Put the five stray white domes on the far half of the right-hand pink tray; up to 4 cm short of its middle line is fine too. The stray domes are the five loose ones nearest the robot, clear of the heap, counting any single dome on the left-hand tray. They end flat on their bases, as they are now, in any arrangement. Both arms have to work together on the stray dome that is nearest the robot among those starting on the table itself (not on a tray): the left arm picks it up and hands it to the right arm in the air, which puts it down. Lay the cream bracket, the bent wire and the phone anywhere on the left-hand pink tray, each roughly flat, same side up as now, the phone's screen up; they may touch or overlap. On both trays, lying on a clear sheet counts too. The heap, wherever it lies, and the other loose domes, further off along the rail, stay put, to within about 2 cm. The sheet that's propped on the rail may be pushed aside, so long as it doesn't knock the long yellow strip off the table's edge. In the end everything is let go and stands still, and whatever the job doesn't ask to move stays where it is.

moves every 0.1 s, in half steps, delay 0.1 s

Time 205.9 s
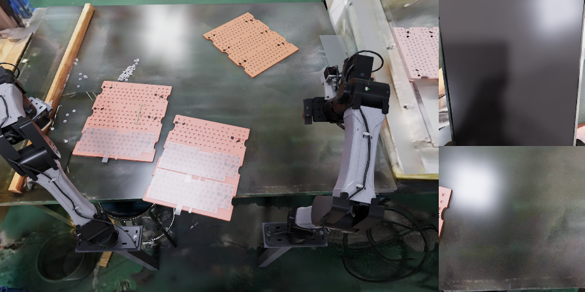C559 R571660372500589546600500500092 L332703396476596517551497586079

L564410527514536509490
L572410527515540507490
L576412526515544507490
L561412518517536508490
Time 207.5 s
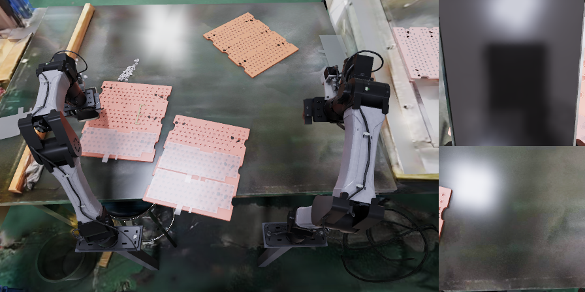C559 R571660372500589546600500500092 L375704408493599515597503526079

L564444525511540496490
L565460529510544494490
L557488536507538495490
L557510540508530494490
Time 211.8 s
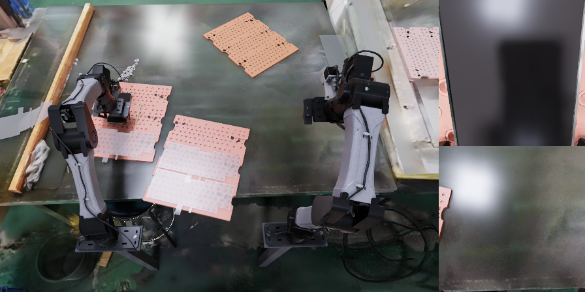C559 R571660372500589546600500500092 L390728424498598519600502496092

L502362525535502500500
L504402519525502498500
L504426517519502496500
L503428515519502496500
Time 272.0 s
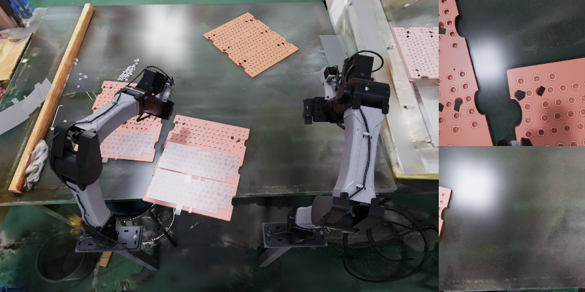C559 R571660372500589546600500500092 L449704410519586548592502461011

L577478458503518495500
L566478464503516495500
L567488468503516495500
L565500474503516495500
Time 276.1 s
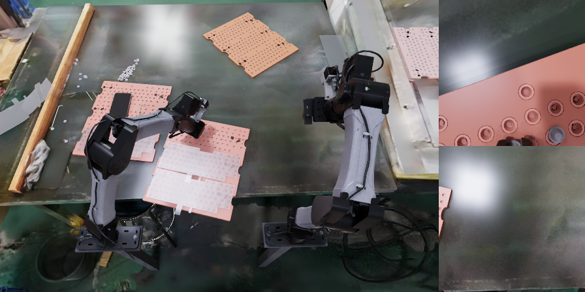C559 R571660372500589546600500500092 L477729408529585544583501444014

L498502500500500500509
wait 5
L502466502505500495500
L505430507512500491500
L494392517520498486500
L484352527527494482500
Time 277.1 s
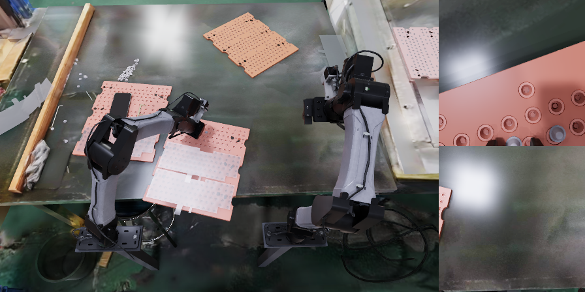C559 R571660372500589546600500500092 L477729408529585544583501444025

L488360526526496483500
L461382528522490485500
L434414528515484489500
L411430529510478492500
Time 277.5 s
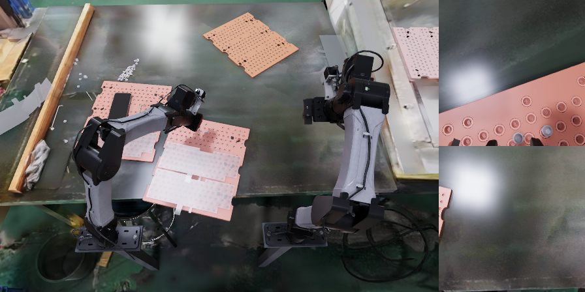C559 R571660372500589546600500500092 L475715410533579552584501446025

L431434523510484492500
L432436519510484492500
L427446512508482494500
L411452512505478495500
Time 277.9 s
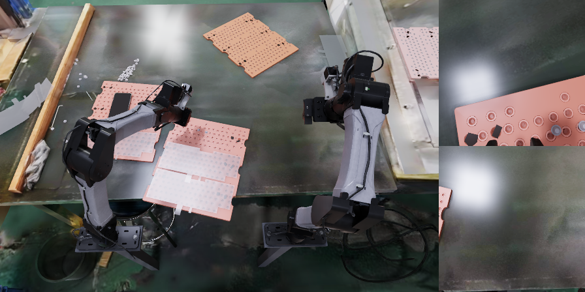C559 R571660372500589546600500500092 L464713413529578556589500454025

L425450514505482495500
L421450515505482495500
L418452510505480497500
L404456507503478497500
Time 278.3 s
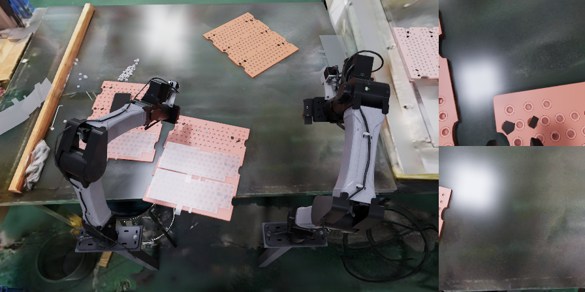C559 R571660372500589546600500500092 L453712416524578558593500463025

L421458503503482497500
L421460503501482496500
L420460502500482498500
L407462501500480498500
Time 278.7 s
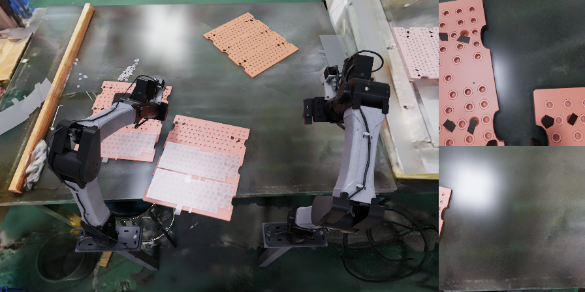C559 R571660372500589546600500500092 L441711418518578560596499473025

L422460499501482496500
L422460499501482496500
L422460499501482496500
L410462500500480498500
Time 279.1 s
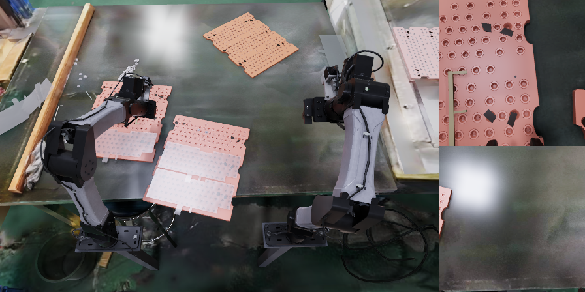C559 R571660372500589546600500500092 L428711420511579560598499483025

L424460499500484498500
L427458498503484497500
L424454499503484497500
L412452500503480497500
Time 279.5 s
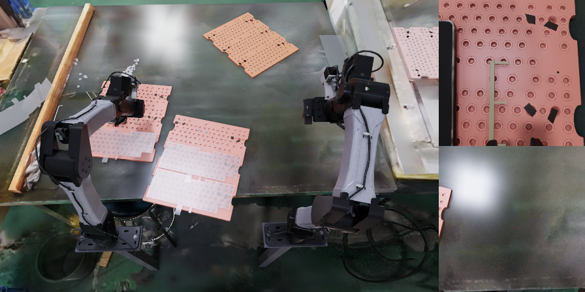C559 R571660372500589546600500500092 L416712420505581559600499493025

L426452500502484498500
L429450496504484499500
L428448494504484499500
L412450490504480499500
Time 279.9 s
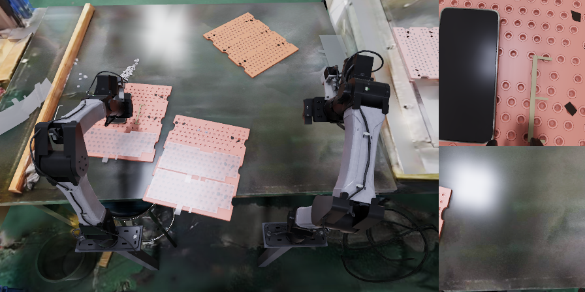C559 R571660372500589546600500500092 L404713420500582557600499502025

L424448491506482499500
L425446489506482499500
L425446487506482499500
L412446482506480499500
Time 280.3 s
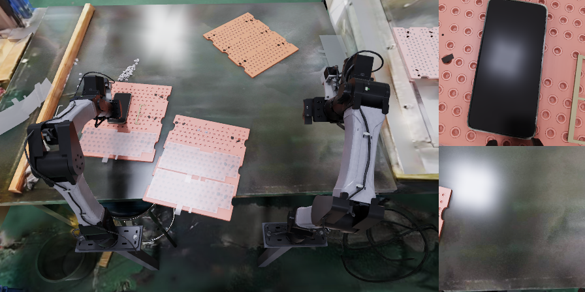C559 R571660372500589546600500500092 L392714418494583555599499512025

L425444485506482499500
L427444485506482501500
L427444485506482501500
L411444484506480501500
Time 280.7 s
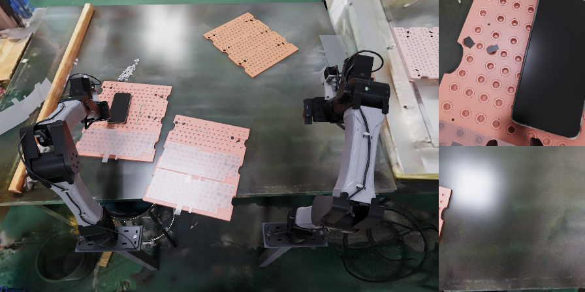C559 R571660372500589546600500500092 L381714415489585552597499522025

L423444486506482501500
L421450486506482501500
L424456485503482503500
L412460482502478502500
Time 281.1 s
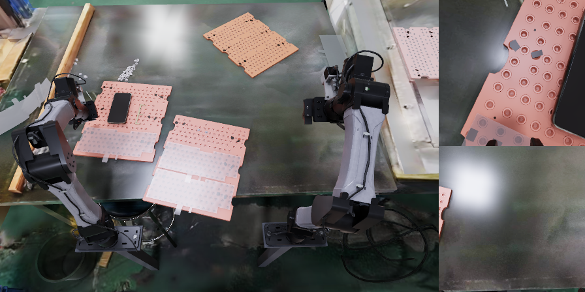C559 R571660372500589546600500500092 L369712413484584551595499532025

L424464485502482502500
L423476486498480502500
L421492486494478499500
L407500485494474499500
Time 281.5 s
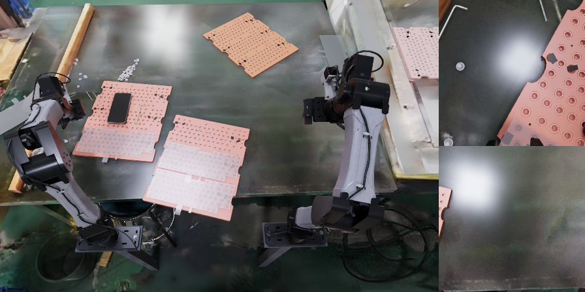C559 R571660372500589546600500500092 L357709411478583551591499541025

L424498483494478501500
L437502490496486501500
L448506502497492503500
L452518514
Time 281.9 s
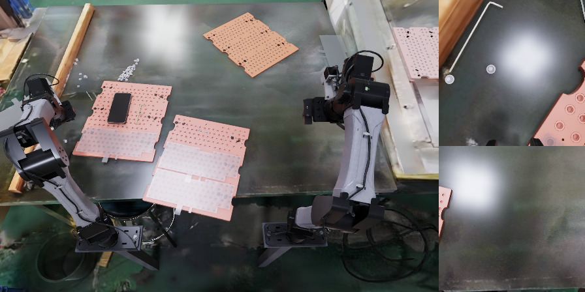C559 R571660372500589546600500500092 L348712410475585547587498549025

L450526519
L453520526
L456508529505500505500
L458496529506500508500
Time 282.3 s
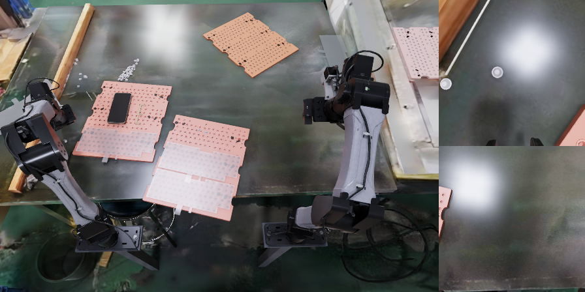C559 R571660372500589546600500500092 L344721412476587543586499551025

L464484523508500508500
L466484521508500508500
L469486520506500508500
L469492520505500507500
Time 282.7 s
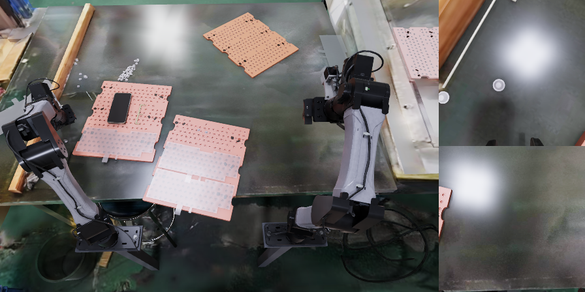C559 R571660372500589546600500500092 L342723414476586544586499551025

L469494518505500505500
L467490517505500505500
L467488517505500507500
L468484515506500508500
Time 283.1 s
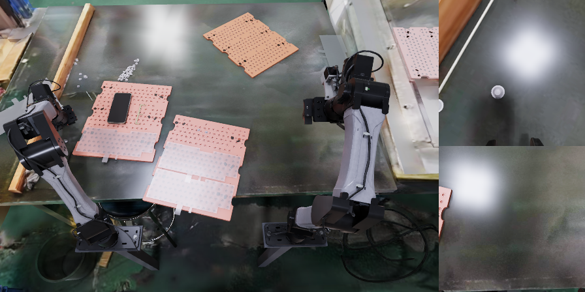C559 R571660372500589546600500500092 L341726415476587543586499551025

L473482512505502507500
L473478510505502505500
L475480509505502505500
L476478507505500505500
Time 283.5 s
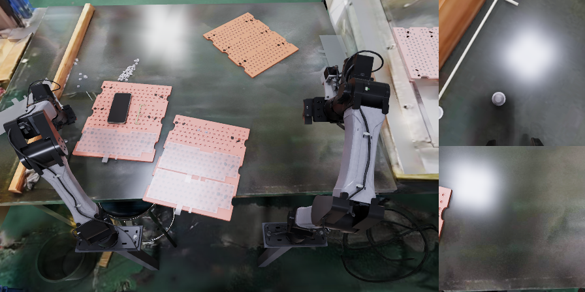C559 R571660372500589546600500500092 L340727416475586544586499551025

L476480507503500507500
L478480507503500507500
L478480507503502505500
L478480507503502505500
L478480507503502505500
L478480505503500505500
L478480505503500505500
L478480505503500505500
L478480505503500505500
L478480505503500505500
L481484504
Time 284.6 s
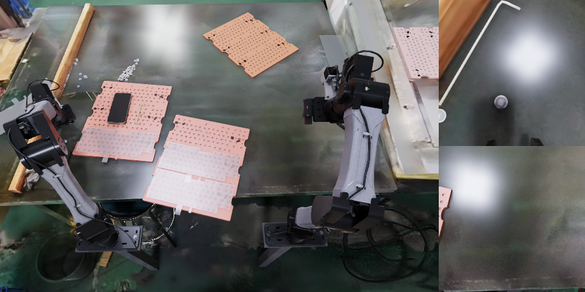C559 R571660372500589546600500500092 L339726417475586545586499551025

L487490501
hold
hold
hold
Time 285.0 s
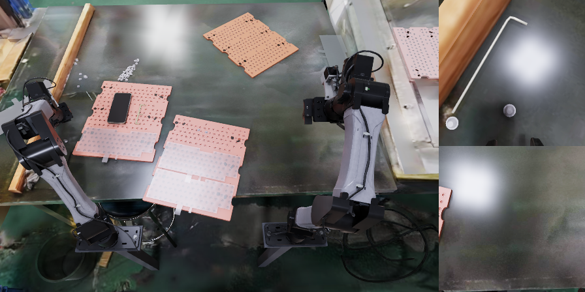C559 R571660372500589546600500500092 L337724418473585546586499551025

L502504498
L503504497
L503502497
L503502497
L503502497
L503502497
L500510502
L495518505
L491524510
L491526512
L487522513
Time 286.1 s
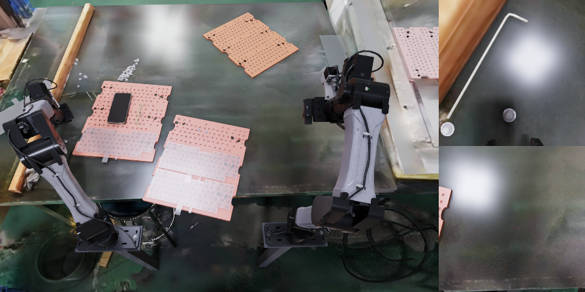C559 R571660372500589546600500500092 L336727418474585545586500551025

L486518515
L487510513
L486506515505500503500
L486504515505500503500
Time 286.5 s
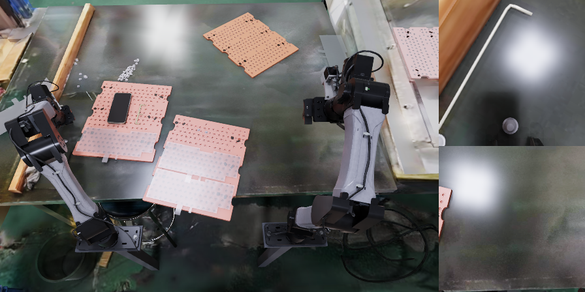C559 R571660372500589546600500500092 L336731419475587543586500551025

L486504517507500506500
L489508514505500503500
L491510510
L492510508
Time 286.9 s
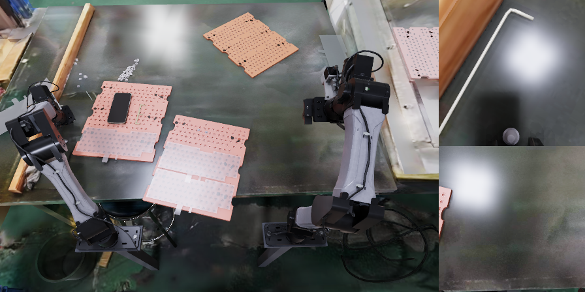C559 R571660372500589546600500500092 L335732420474586544586500551025

L493510505
L495510503
L496510501
L496510501
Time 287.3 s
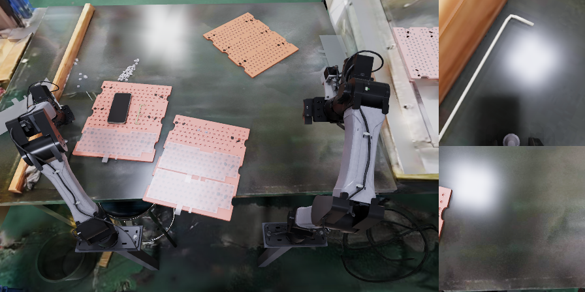C559 R571660372500589546600500500092 L334732421473585545586500551025

L496510501
L496510501
L496510501
L496510501
L498510500
L500510498
L503510497
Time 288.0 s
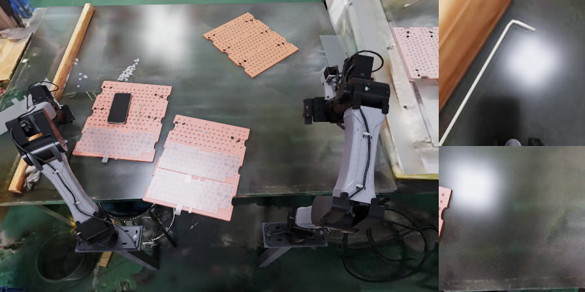C559 R571660372500589546600500500092 L333732422473584546586500551025

L503510495
L503510495
L503510495
L503510495
L503510495
L503510495
L503510495
L503510495
L503510495
L503510495
L503510495
L503510495
L503510495
L503510495
L503510495497500497484
L503510495497500497484
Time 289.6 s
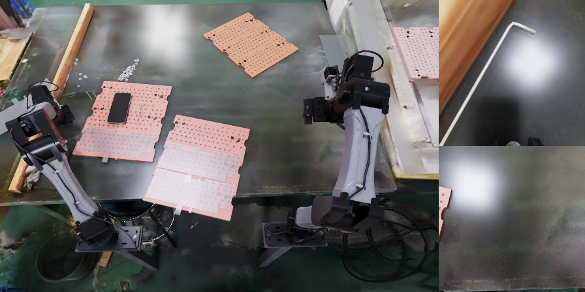C559 R571660372500589546600500500092 L333732422472584547586500551021

L507508495497500497492
L511508496
L511508496
L511510496
L511510496
L511508496
L511508496
L511508496
L510488500500502500500
L512468503504502501500
L511446505507502504500
L511428507511502507500
L510408510515502507500
L509388512518502510500
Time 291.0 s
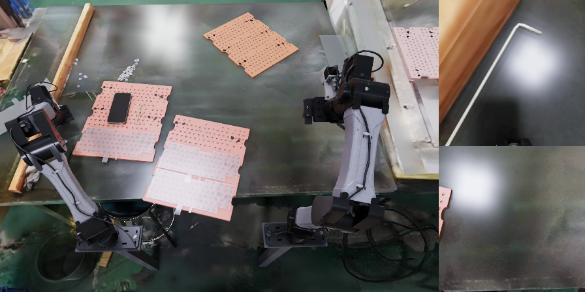C559 R571660372500589546600500500092 L332732422472584547586500551011

L511368517522504511500
L510350521526504514500
L510362519524504514500
L511384517520504511500
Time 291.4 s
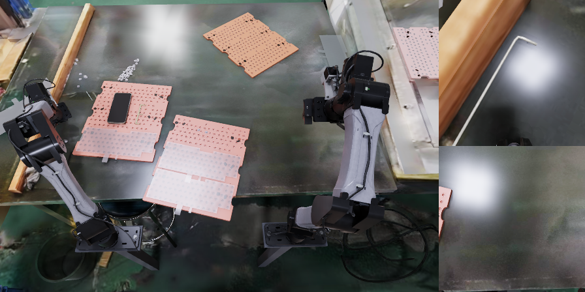C559 R571660372500589546600500500092 L332726422470582549586500551011

L511406513515504507500
L512418511513502507500
L511418513515504507500
L511416515515504507500
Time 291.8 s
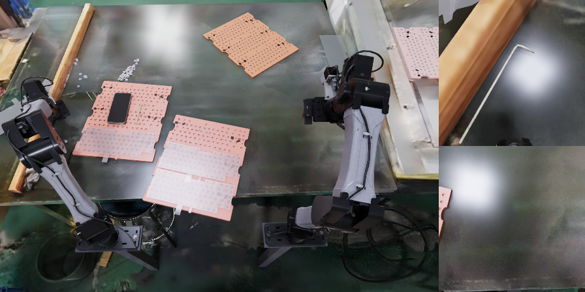C559 R571660372500589546600500500092 L332723422470581550586500551011

L509416514515504507500
L511416515515504507500
L511416515515504507500
L511416515515504507500
L511416515515504507500
L511414515515504507500
L507418514515502507500
L505426513515502507500
L505442513511502507500
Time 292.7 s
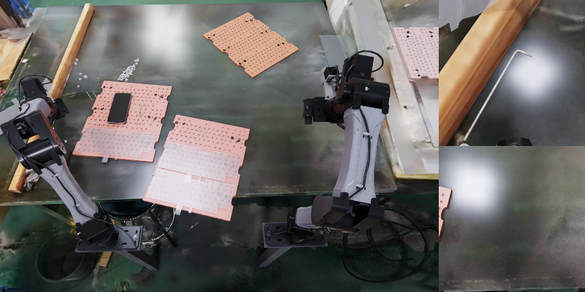C559 R571660372500589546600500500092 L332720422469580551586500551011

L506450512511502507500
L506450512511502505500
L506450512511502505500
L508450512511502505500
L506450512511502507500
L506450512511502507500
L506450512511502505500
L506450512511502505500
L506450512511502507500
L506450512511502507500
L536444512509508506500
L565438513509514506500
L592434511507520506500
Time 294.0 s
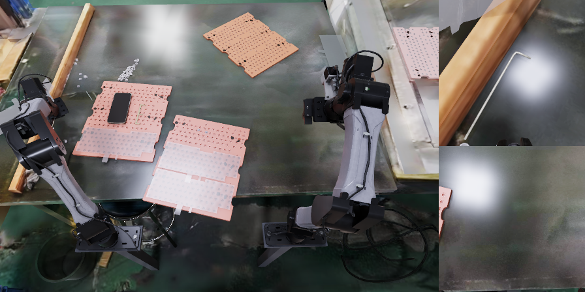C559 R571660372500589546600500500092 L334719422469580552586500551011

L578438510507518506500
L574442507507518504500
L576450501505518503500
L589454496502520502500
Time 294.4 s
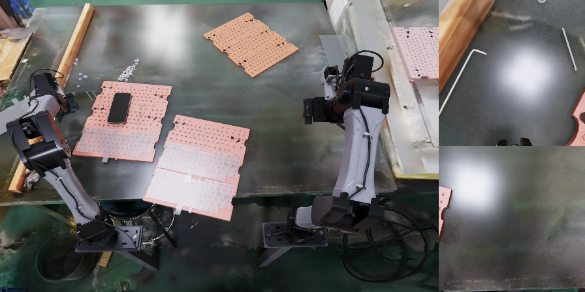C559 R571660372500589546600500500092 L346714424473579556591501542011

L574454499503516503500
L579452504503518503500
L580454500503518503500
L589454496502520500500
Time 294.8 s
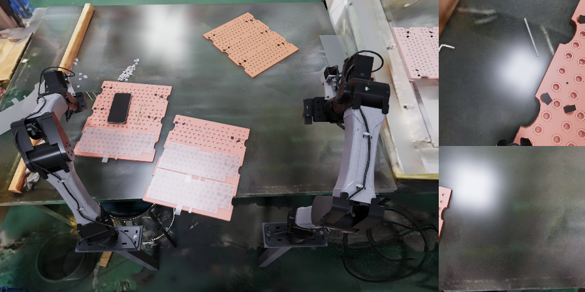C559 R571660372500589546600500500092 L357711425478579557594501534011

L575458495504516501500
L577456495504516501500
L579456494504518501500
L592456494502520500500
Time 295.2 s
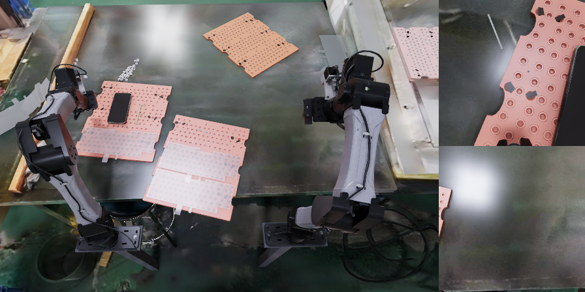C559 R571660372500589546600500500092 L369709425483580557596501526011

L577458495504516501500
L577458493504516501500
L576458491502516502500
L586458491502518502500
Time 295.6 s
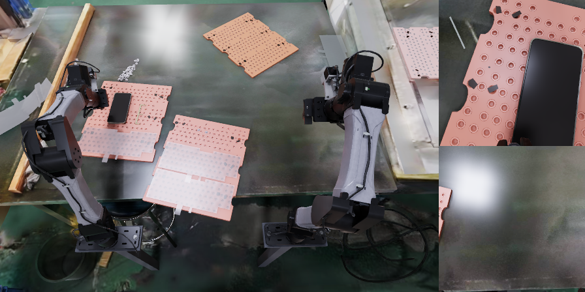C559 R571660372500589546600500500092 L382706425489581558599501517011

L572460492502516500500
L572456492504514501500
L572454490506514501500
L584448491506518501500
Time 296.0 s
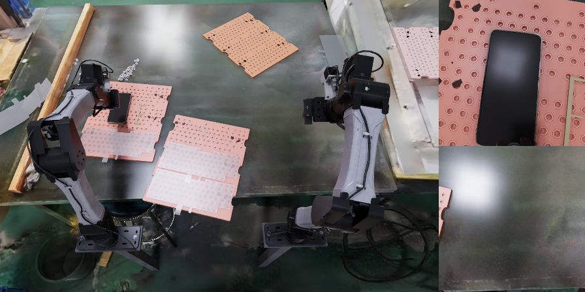C559 R571660372500589546600500500092 L394706424495582556600501508011

L572450492506514501500
L571456485506514501500
L570460479506516501500
L580458475506518499500
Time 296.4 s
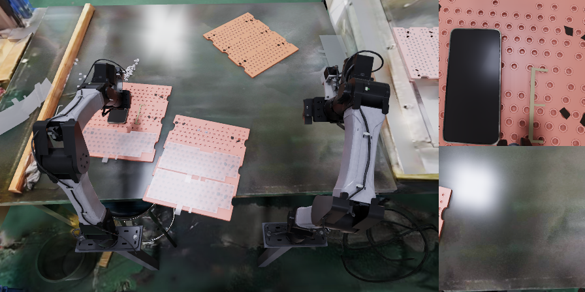C559 R571660372500589546600500500092 L406705423500583555600501498011

L567464476506516499500
L566474470504516501500
L567484466502516500500
L579484461502520500500
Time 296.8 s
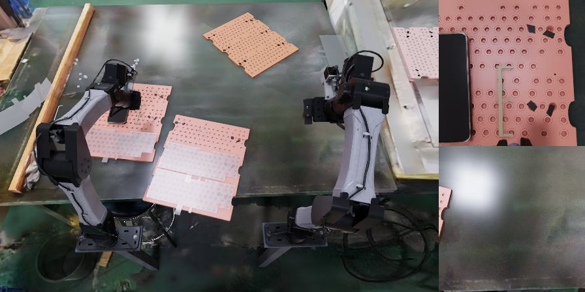C559 R571660372500589546600500500092 L417703420505583555599501489011

L567480468504516501500
L567476468504516499500
L567478468504516499500
L578480463502520498500
